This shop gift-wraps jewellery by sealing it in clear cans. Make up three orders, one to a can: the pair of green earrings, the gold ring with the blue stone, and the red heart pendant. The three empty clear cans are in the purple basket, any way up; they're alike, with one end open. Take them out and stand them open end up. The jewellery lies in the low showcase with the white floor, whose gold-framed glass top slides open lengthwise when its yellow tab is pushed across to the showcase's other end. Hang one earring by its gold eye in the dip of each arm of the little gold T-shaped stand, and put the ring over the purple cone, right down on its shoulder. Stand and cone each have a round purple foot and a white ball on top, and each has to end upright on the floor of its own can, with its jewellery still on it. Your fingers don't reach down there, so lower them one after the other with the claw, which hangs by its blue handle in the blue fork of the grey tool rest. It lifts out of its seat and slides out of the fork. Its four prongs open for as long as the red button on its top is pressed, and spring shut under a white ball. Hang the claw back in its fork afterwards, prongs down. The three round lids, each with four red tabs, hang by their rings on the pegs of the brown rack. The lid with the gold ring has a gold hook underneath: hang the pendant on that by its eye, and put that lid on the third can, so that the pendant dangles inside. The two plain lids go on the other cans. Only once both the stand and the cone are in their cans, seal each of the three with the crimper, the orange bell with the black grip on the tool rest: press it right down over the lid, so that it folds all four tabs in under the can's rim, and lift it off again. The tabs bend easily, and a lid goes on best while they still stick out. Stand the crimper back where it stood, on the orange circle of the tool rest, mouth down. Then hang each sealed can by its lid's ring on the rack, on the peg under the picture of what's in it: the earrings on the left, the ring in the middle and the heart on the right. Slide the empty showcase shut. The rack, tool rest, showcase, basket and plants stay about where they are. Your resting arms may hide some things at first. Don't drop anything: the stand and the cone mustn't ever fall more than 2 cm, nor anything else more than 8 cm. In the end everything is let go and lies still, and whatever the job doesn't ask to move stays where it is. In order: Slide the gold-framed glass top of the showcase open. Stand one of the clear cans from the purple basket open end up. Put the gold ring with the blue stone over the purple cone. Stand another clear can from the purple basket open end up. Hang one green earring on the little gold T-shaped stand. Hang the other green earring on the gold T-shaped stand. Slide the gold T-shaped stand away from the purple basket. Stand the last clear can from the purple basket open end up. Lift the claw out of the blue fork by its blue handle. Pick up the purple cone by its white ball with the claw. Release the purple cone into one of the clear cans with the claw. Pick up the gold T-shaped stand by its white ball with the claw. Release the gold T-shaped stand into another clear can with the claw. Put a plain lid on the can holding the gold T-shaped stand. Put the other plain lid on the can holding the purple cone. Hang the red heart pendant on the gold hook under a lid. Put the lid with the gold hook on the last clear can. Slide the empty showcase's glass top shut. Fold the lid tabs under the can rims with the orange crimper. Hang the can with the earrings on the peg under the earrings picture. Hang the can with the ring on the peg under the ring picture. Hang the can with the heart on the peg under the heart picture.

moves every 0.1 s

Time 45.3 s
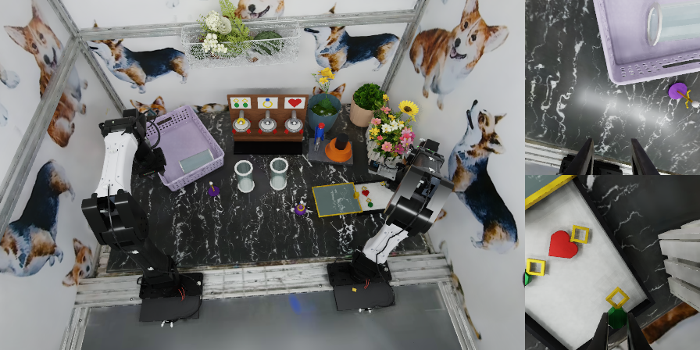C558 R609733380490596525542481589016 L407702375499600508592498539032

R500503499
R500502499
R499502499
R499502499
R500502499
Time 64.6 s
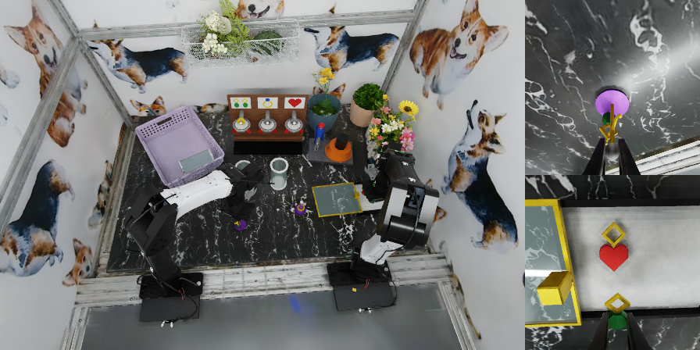C558 R592734367503600499599497512015 L472731349500600495585498448011

L501491500502556497490
L500491500501556497490
L500491500501553497490
L500491500501550498490
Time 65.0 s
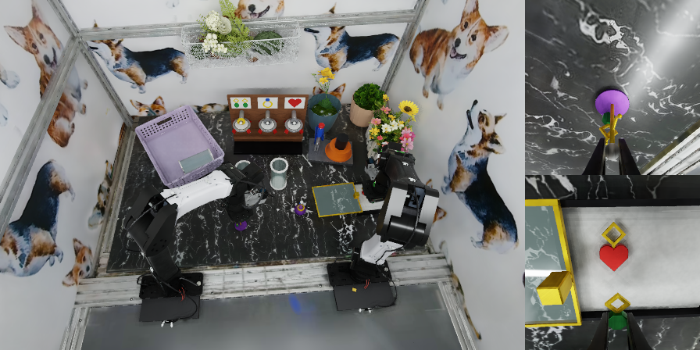C558 R592734367503600499599497512015 L473731350499600495549496413011

L500493500502540498490
L500494500502532498490
L500496500502521498490
L500497500502513498490
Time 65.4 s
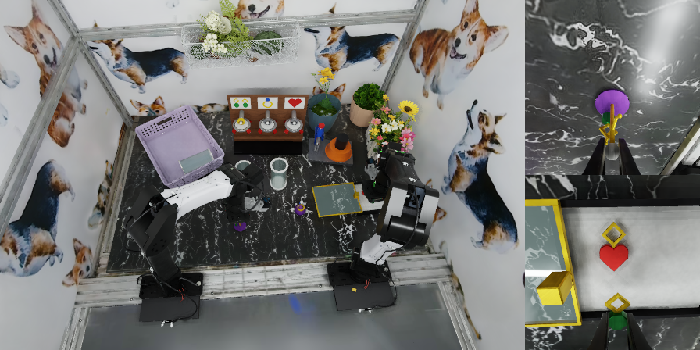C558 R592734367503600499599497512015 L472732350498600495522495403011

L502497501502507498490
L502498502502504498490
L502499502502503498490
L502499501502502498490
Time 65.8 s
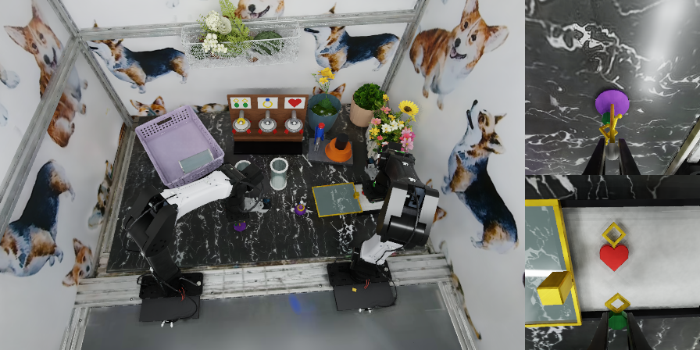C558 R592734367503600499599498512015 L472732350498600495519495402011

L502499502502502498490
L502499502502501498490
L502499502502501498490
L502499502502501498490
L503499502
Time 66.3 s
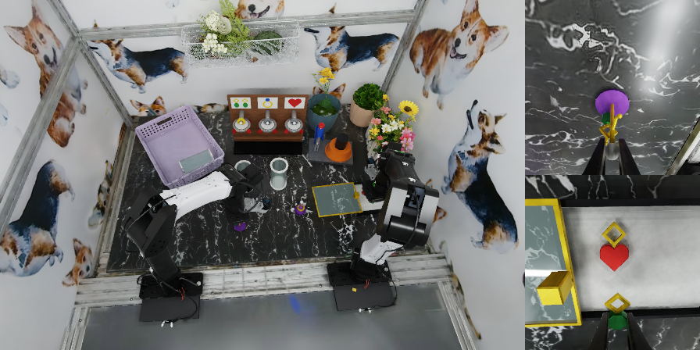C558 R592734366503600499599498512015 L472732350498600495518496402011

L503499502
L503499502
L502499502
L502499501
L502499501
L502499501
L502499501
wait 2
L501499500500500500521
L501499500500500500521
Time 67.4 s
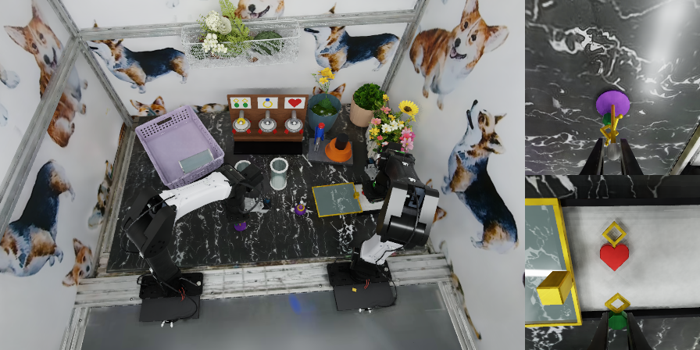C558 R592734366502600499599498512015 L473732350499600497517497402014

L500499500500500500517
L497499498
L497499497
L496499497
R496491503501498500490 L497495497
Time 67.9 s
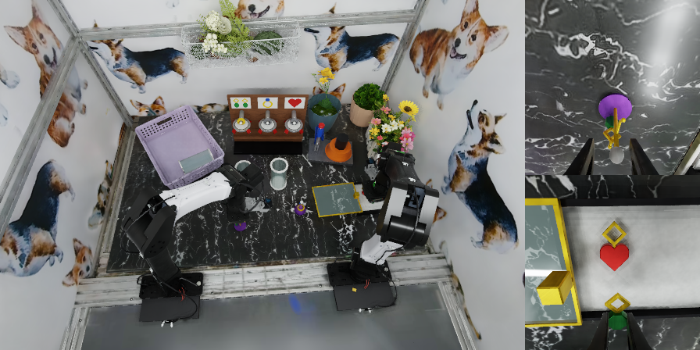C558 R592734366502600499599498512015 L474732351500600498517498402031

R493483506501497500490 L497490498
R483463513503493500490 L497477501498499500500
R475444521506489500490 L499464505
R463433525509485500490 L498448515496497495505
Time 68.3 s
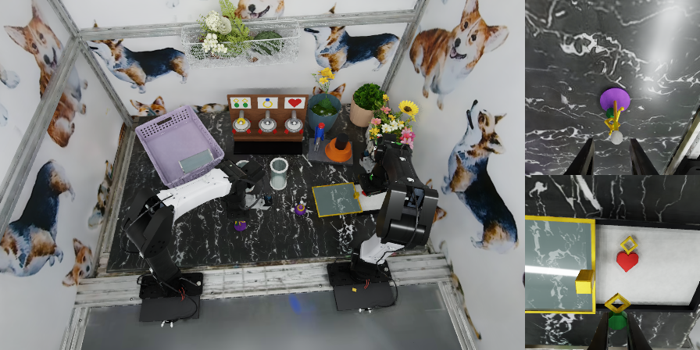C558 R586724371502600503598497522015 L474726352500600497517497402032

R455431522508484501490 L494439521492495493505
R444442516507482502490 L488437529489493490508
R438452514506481503490 L486444530486494490505
R431471509506480504490 L484459536485495488508
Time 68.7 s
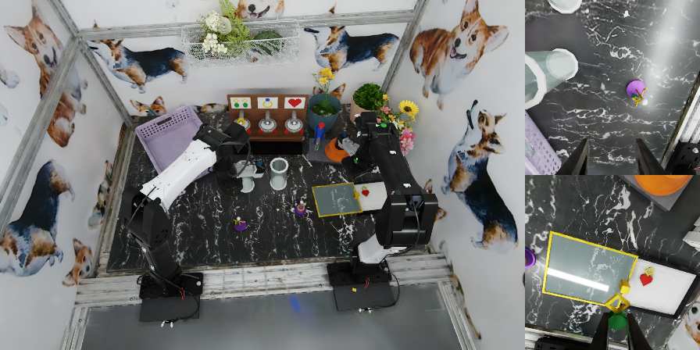C558 R567707378499599512589495545015 L471704367514599497526493404041

R427482508508479505490 L485468542487496484505
R426499505508479506490 L480481550491496480508
R425507505510480507490 L476489555495496477505
R425517502510481508490 L465504550493494476508
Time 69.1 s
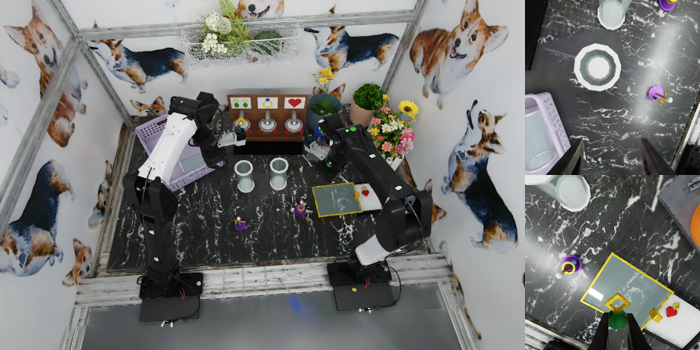C558 R543708376491598515573497568015 L461697387533594496534485407051

R425522499511482509490 L458515545492494475505
R425524496511482510490 L451528537492493474508
R425525494512482512490 L450534533494493474505
R425523489511483513490 L451540533500493474508
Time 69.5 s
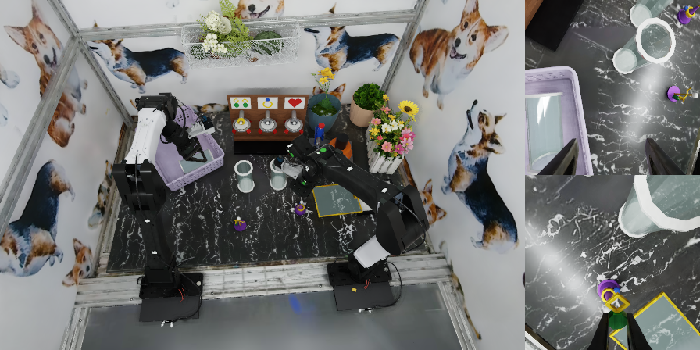C558 R521718367481597515554497584015 L440706399552585496541471414060

R425523484510483514490 L453544537506493475505
R425519477509482514490 L454548537510493477508
R426515472508482515490 L453548537514492479505
R429509469507483515490 L464539530513494483505
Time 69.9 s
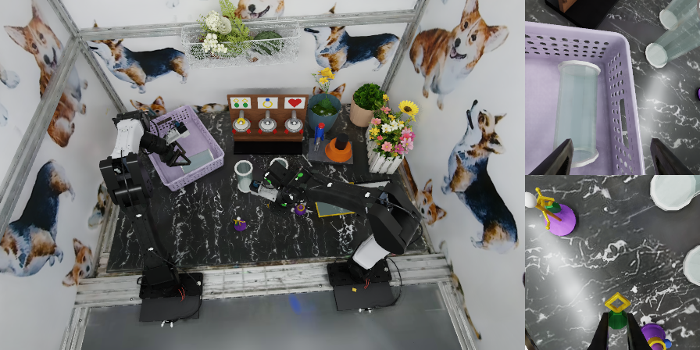C558 R502727354470594513533497594015 L422721407567574507545467417069

R433504467506484516490 L474529524512496487500
R444504478505489514490 L490515516509499490500
R454505488503494511490 L500507509506500492500
R465507501503499509490 L505504505503501494500
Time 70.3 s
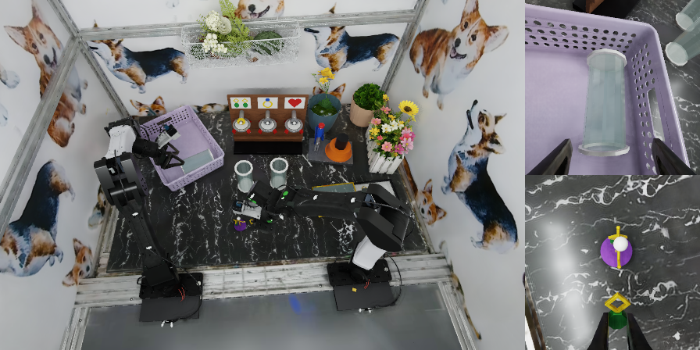C558 R488732344461591509518498598015 L416725411570570515546473416070

R472508507502501507490 L505505503501500494500
R477503508503502507490 L504505502500500495500
R482500507503502506490 L503505501500500495500
R485495506503502506490 L504506500499500496500
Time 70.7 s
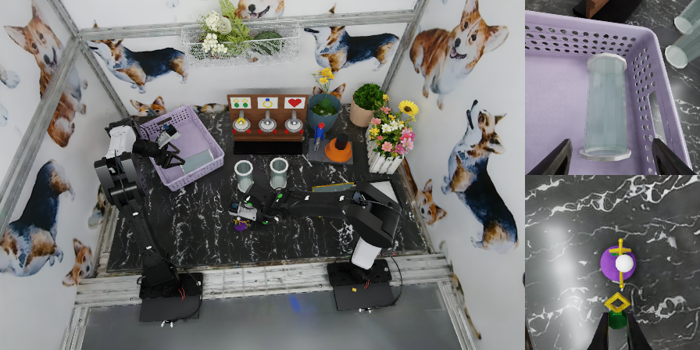C558 R484735345459591510518498598015 L416726412572568516545472415070

R487495506502502505490 L503505500499500497500
R489495505502502504490 L501502500
R490496505502502504490
R490495505502502504490
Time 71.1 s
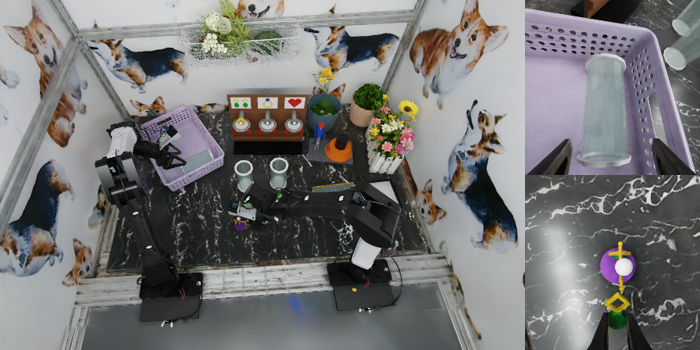C558 R484735345458590510518498598015 L417727412574566516544471415070

R490495505502502504490
R491496504502501503490
R494496504502501502490
R495496504
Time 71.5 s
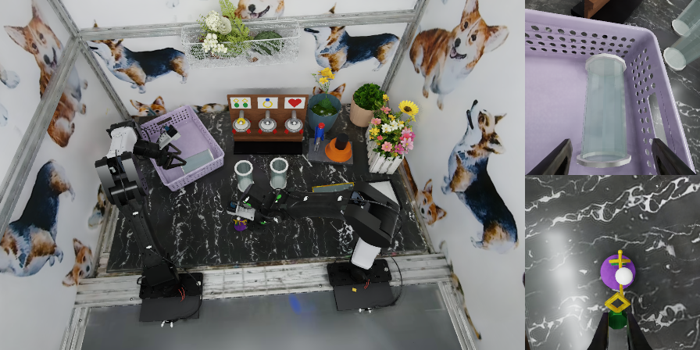C558 R482735345456589511519498598015 L417727412574566516544471415070

R497496504
R497496503
R499498501
hold
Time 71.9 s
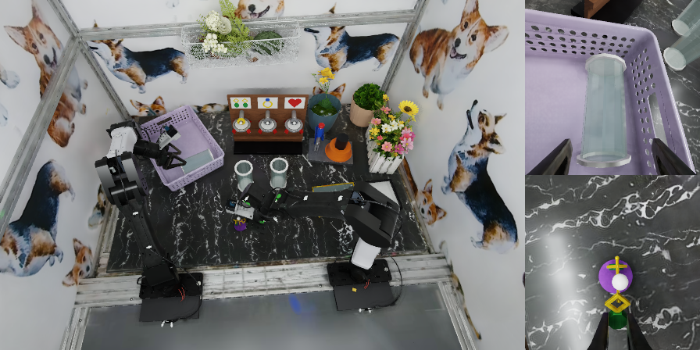C558 R481734346455589512520497598015 L417727412574566516544471415070

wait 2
R502503501 L502502500
R503505502499501499490 L503505500
R503505502 L505512501
R503505502 L506519501500500501500
R503503502 L509524502
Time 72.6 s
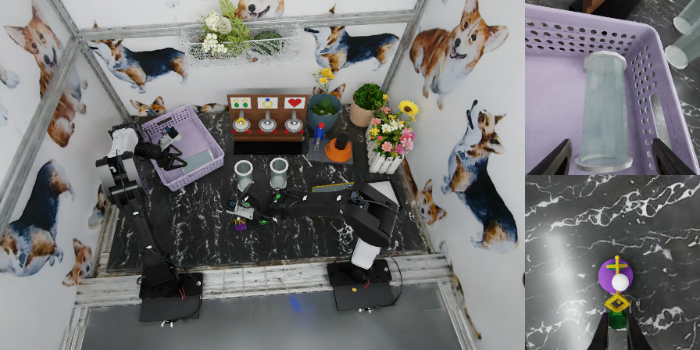C558 R481734346456589512520497598015 L418729411574566515544471415070

R502502502 L509525503
R502502502 L507525504
R502502502 L505525504
R502502501 L504524504
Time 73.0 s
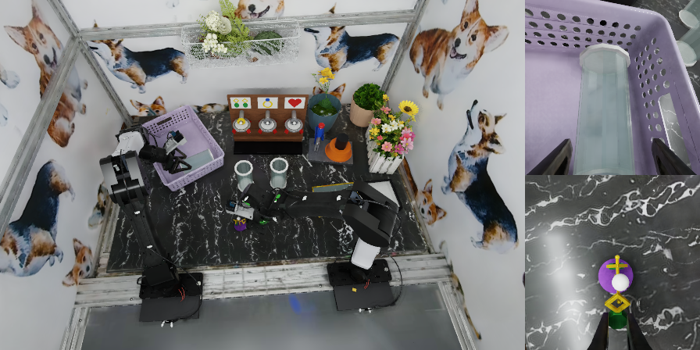C558 R481734346456589512520497598015 L421735412574566515543472414070

R502501501 L504523504
R502501501 L504519503
R502501501 L503515502
R502501500 L502511501
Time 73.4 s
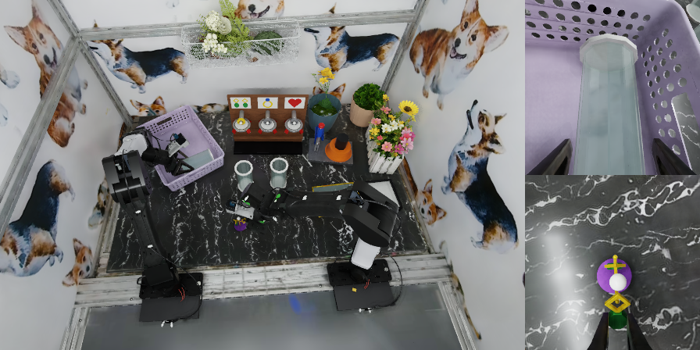C558 R481734346456589512520497598015 L421739413573566515543472414070

L501508501
L501507500
L502507499
L502507499
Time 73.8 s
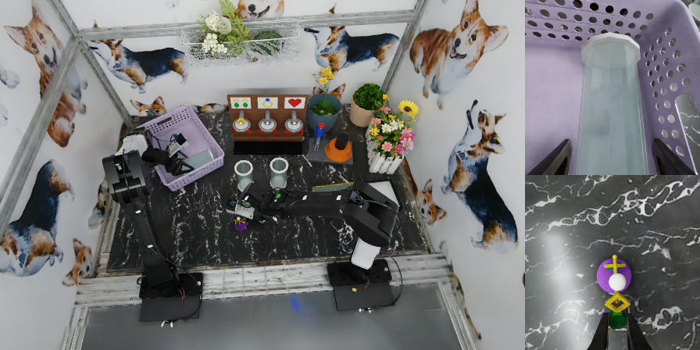C558 R481734346456589512520497598015 L422740413573566516544472414070

L502506499
L500503500
hold
hold
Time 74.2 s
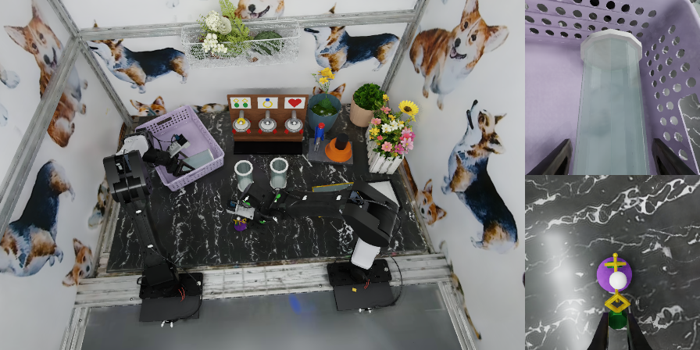C558 R482735346456589512520497598015 L422741413573566516544472415070

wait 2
R500502500
R500505499499500499490
R501507499499500498490
R500508499
R500507500
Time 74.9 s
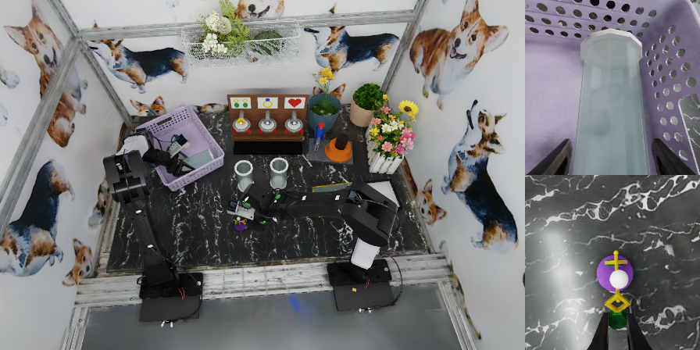C558 R482736346457590511520497598015 L422741413573566516544472415070

R500505499
R500503499
R500503499
R500503499
R500503500
R500503500
R500502500
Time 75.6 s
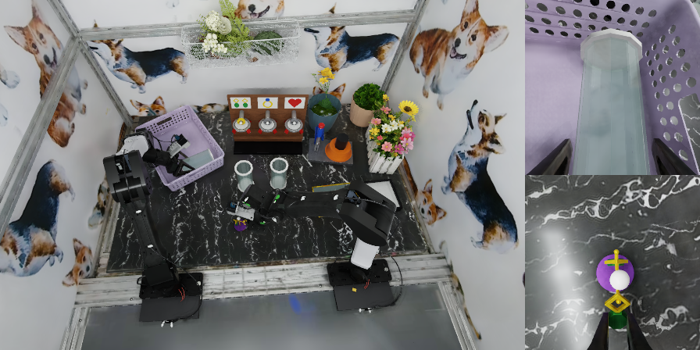C558 R482737346458590511520497598015 L422741413573566516544472415070

hold
hold
hold
R500500500500500499515 L500501500499500501473
R500500500500500499515 L500500500500500501473
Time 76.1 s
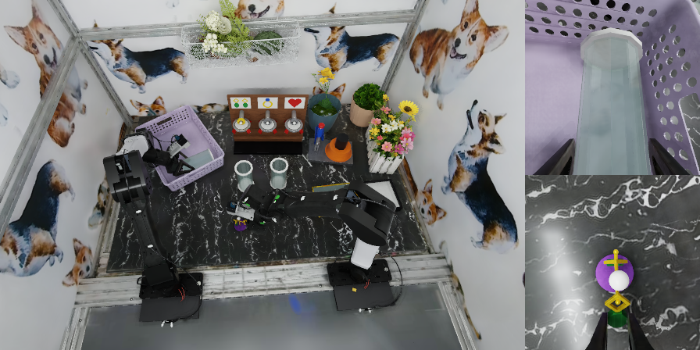C558 R482737346458590511520497598023 L422741413573567516544472415063

R500500500500500499512 L500500500500500500481
L500500500500500500481
R499498500 L500500500500500500481
R499498500
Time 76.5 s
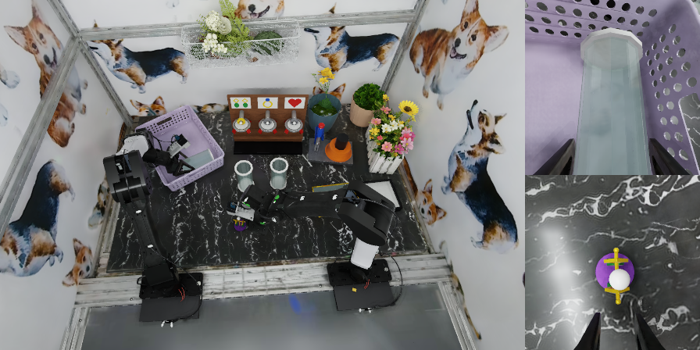C558 R482738346459590511520498598029 L422741413573567516544472415063

R499498500 L500497500
R499498500 L500494500
R500497500 L498481500
R502495500 L496468499
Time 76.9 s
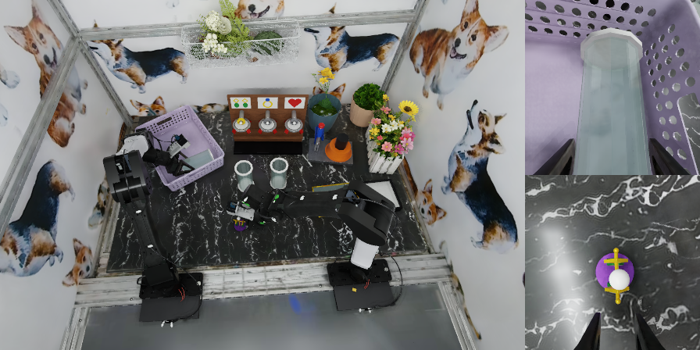C558 R482737346459591511520498598029 L422741412573567515544470415063

R505487499 L493448499
R509479499 L493430501
R520471506503505504500 L492418500503499499490
R530464514506509507500 L493414497501498498490
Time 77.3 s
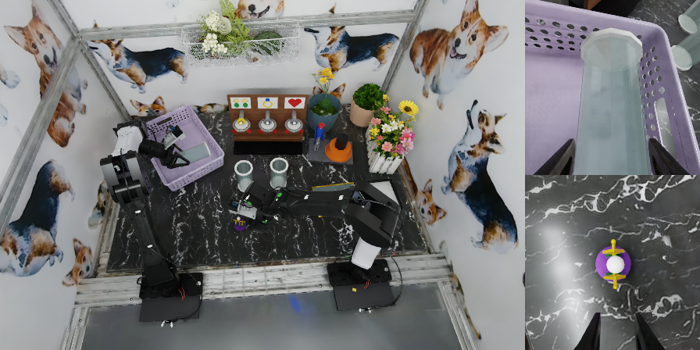C558 R486733347459590512523497597029 L419728413571569513545469416063

R545466528510518510500 L501422491494492497490
R556475535511525510500 L510431486487487495490
R558475543514529511508 L517442481478480494490
R552469549516531513508 L520444483475476494490
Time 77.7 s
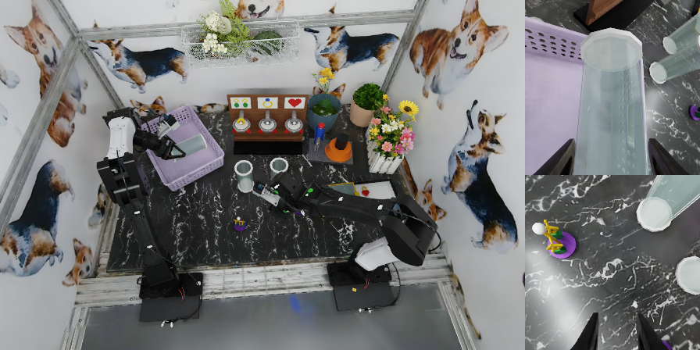C558 R503724358457584532547491588035 L420715410572569511554455429063

R546460553519532515509 L523438487475472495490
R545457555520532515505 L524433489476470495490
R546458556520532515507 L523430492477468495490
R546460558520533515505 L522430491477466494490
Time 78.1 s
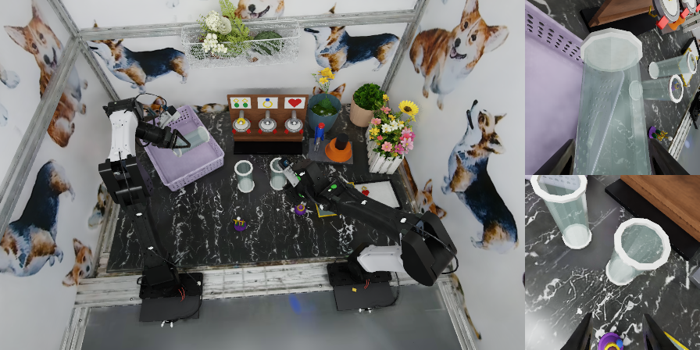C558 R518713376462571560575486564044 L426704409570570513568439461063

R547464560521533514507 L522434486475465493490
R547467562522532514500 L524437480474465492490
R549475565523532514500 L523441478473466491490
R550483567523531514500 L523444478474466491490
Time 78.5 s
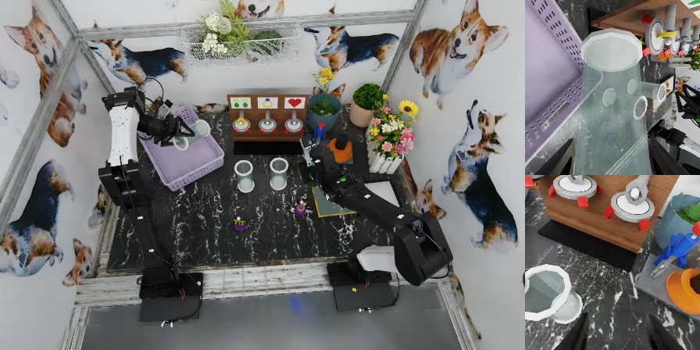C558 R531707393477558579592486537050 L431693407569570517571430497063

R549493564523529513500 L521449478474467491490
R548494562525527513500 L520453478473467491490
R536491549523521511500 L519458478473468491490
R527487537521516509500 L518463478473468491490
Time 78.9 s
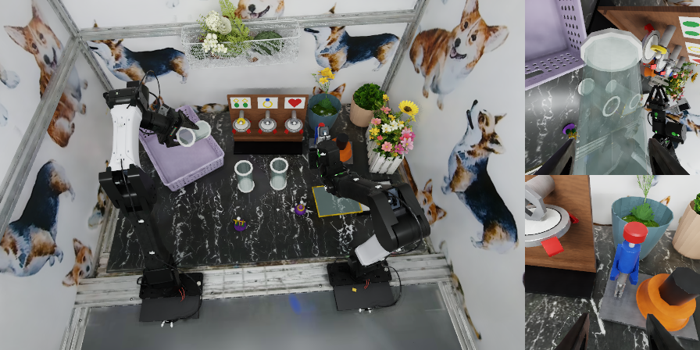C558 R547713413499545589599492505050 L438685403569570519558431543063

R514479521518509507500 L517471472471470492490
R507478512515505505500 L516478467470472493490
R504480505511503503500 L514489461469474494490
R503486502508502502500 L513498457468475495490
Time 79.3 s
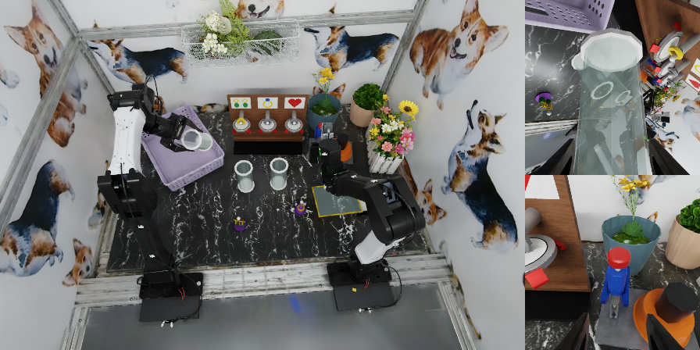C558 R549710417501536593600495500050 L443685394569572513539449577063

R504491501505502502500 L512507460470475496490
R503493500505502502500 L513512467474474497490
R503495499504502501500 L512523478478473498490
R503496499 L512531485482472498490
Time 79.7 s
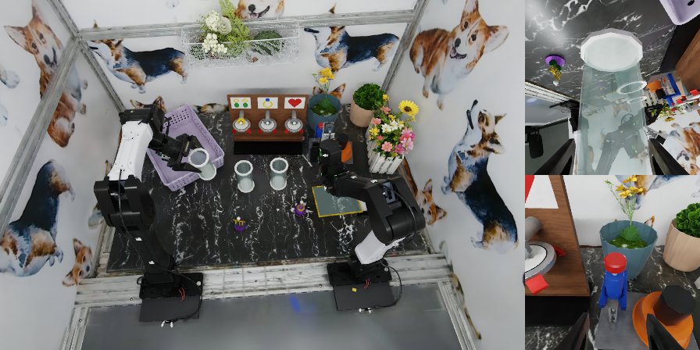C558 R549709418502533594600497499050 L448695380568573502516483597063

R501497500 L511541492485473499490
R500497500 L510546497488474499490
L508543505494479499490
L506539511500484499490
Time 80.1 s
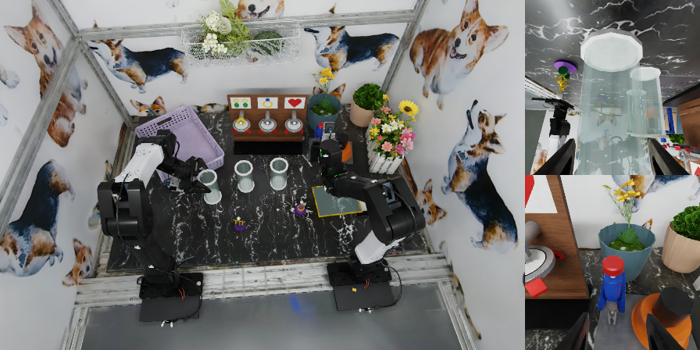C558 R550708418503532595600497498050 L451715373567574499494506600063

L504522516506489499490
L503510518509494498490
L503498517509496498490
L503493514508498498490
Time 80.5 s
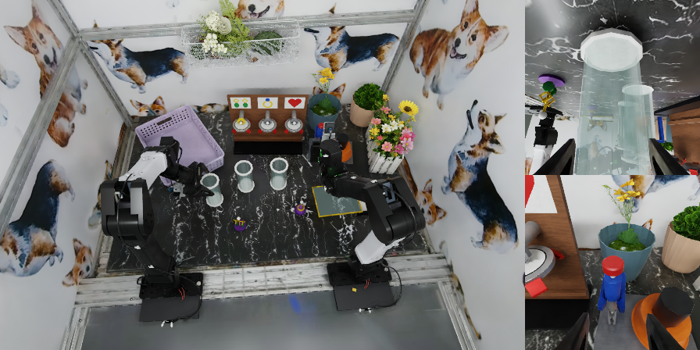C558 R550708418503532595600497498050 L451722375567574505488504599063

L503491509506499498490
L503491506505499498490
L502491505504499498490
L502491504504499498490
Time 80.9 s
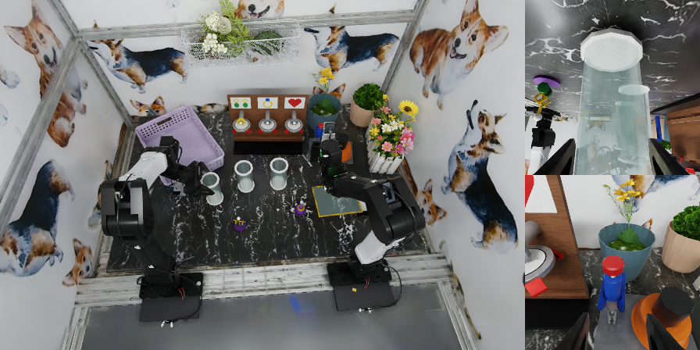C558 R550708418503532595600497498050 L451723376567574506487503599063

L502490504504500498490
L502491503503500498490
L502491502503500498490
L502492501
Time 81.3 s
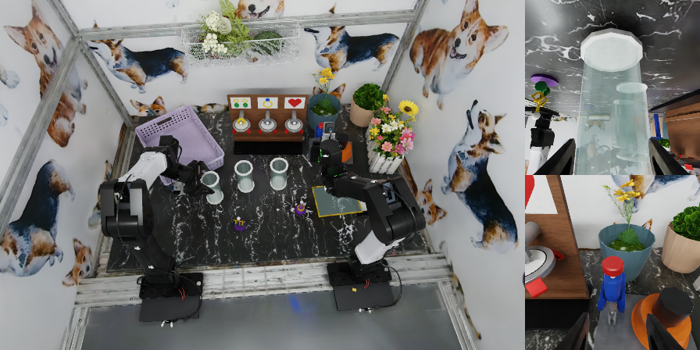C558 R550708418503531595600497498050 L451721377567574508487501599063

L502494501
L501497501
hold
hold
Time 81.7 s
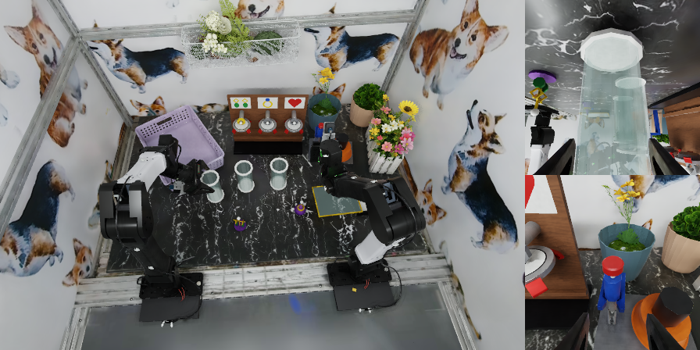C558 R550708418503531595600497498050 L452720377568573509487500599063

hold
R500501503 L501504500
R500502507500499500500 L501506500
R499504514500497500500 L501510500
R498507522500496500500 L501515499
R497507528500496500500 L501516499
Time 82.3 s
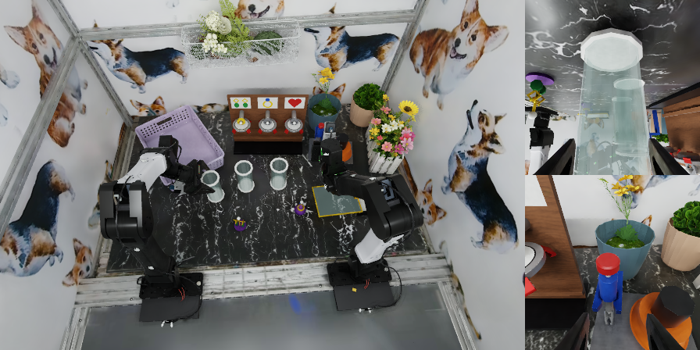C558 R551711420503534594600497498050 L452721378568572510487498599063

R494504530502496500500 L501516499
R494499527503496500500 L501514499
R495498525504497500500 L501514498
R496497521503497500500 L501512498497500500490
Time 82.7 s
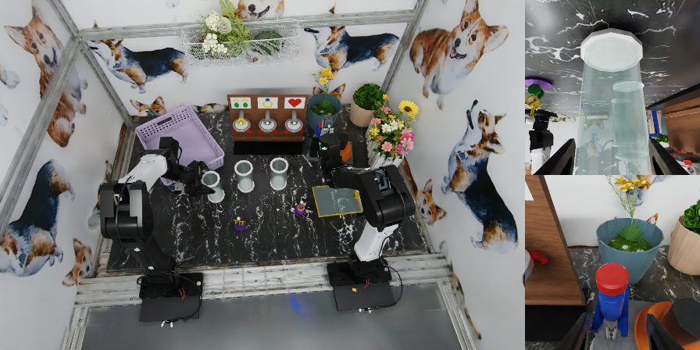C558 R550713426502535594600497499050 L452723378568572511487497599063

R496497518503498500500 L501511498497500500490
R496497514503498500500 L501511498496500500490
R497497511503498500500 L501511497496500500490
R497498509503498500500 L501509497497500500490
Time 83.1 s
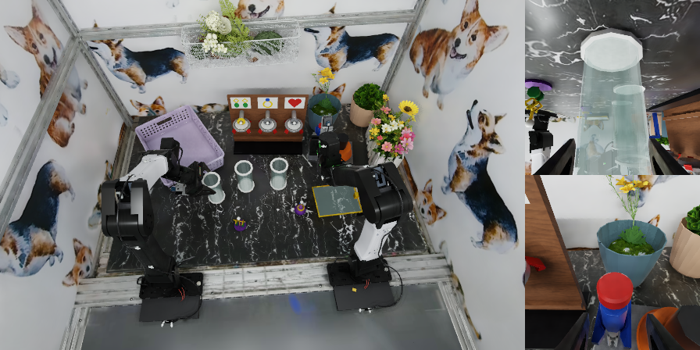C558 R550713428502534594600497499050 L452724378568572510486499599063

R497497509503498500500 L500505498
R497497508503498500500 L500504499
R498498508 L499504499
R498498507 L499504498
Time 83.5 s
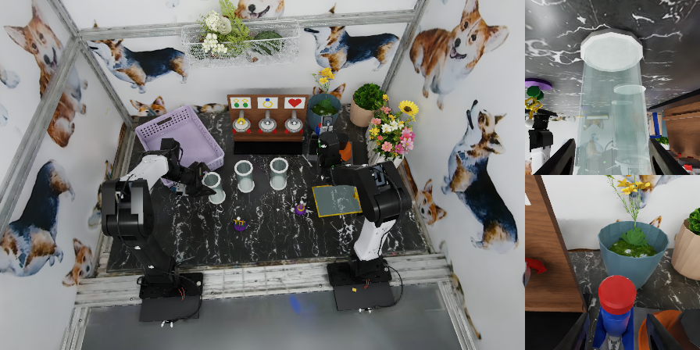C558 R550713429501533594600497500050 L452724378569572510486499599063

R499497505 L499504498
R499496503 L499503499
R499498501 L499503499
L499503499
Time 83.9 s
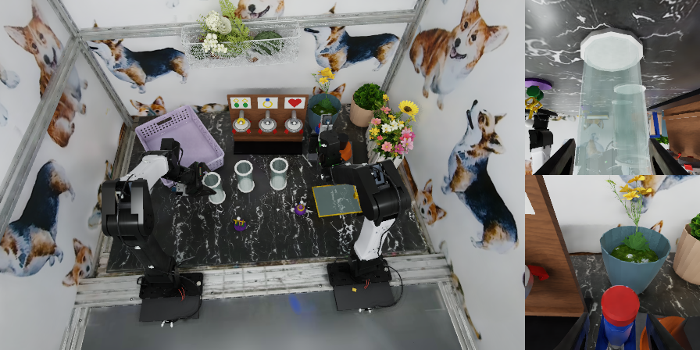C558 R549712430500531595600497501050 L452724378569572510486499599063

L499503499
L499503499
L499503499
L499503499
L499503499
L499503499
L499503499499500502525
L499503499499500502525
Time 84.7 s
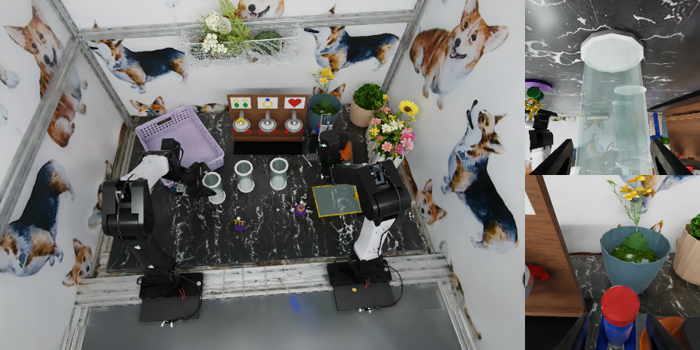C558 R549712430500531595600497501050 L452726377568572509487501599077

L499501499499500501519
L499493503
L499490504503500499500
L500490503
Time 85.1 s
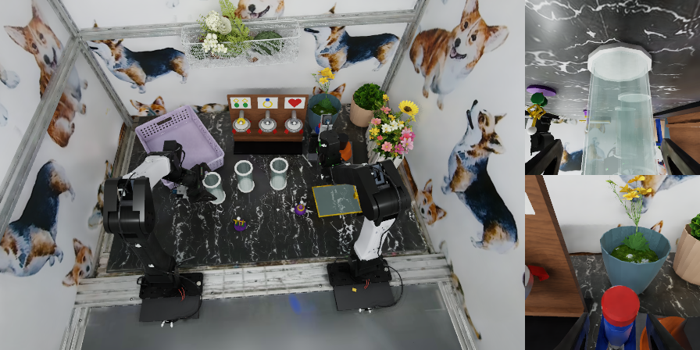C558 R549712430500531595600497501050 L452728376568573507487503599086

L496487503
L493483503503500499500
R500502500499500500489 L486475502503500499500
R500502500499500500489 L480468500503500499500
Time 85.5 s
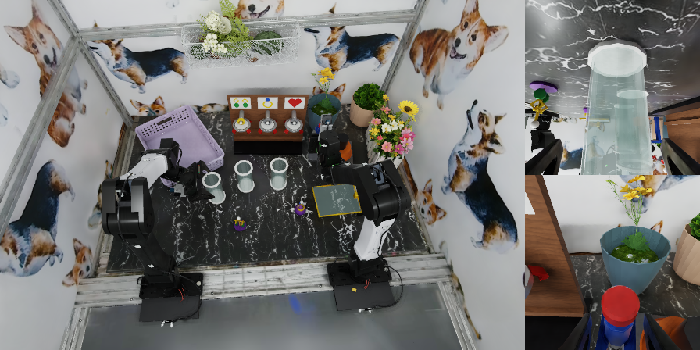C558 R549712430500531595600497501042 L450724377567573508486502599086

R500502500499500500484 L479460499
R500502499499500500490 L481457496
R500502499499500500492 L486457493
L489459491500503499500
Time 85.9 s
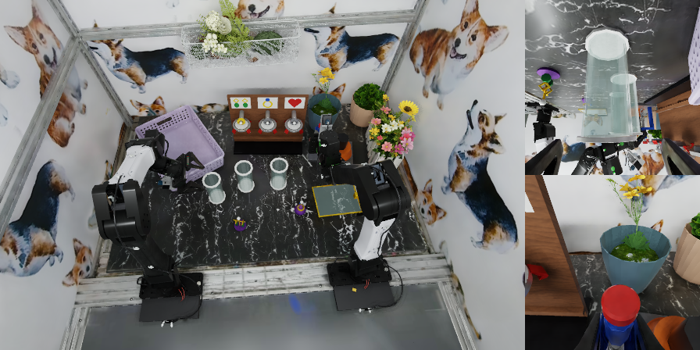C558 R549712430500532595600497501028 L443712378567573510486499599086

R500501499500500500471 L499468493503506501500
R500501500500500500473 L508476495506508502500
R500500500500500500480 L517485498510511504500
R500500500500500500480 L523489502513513505500
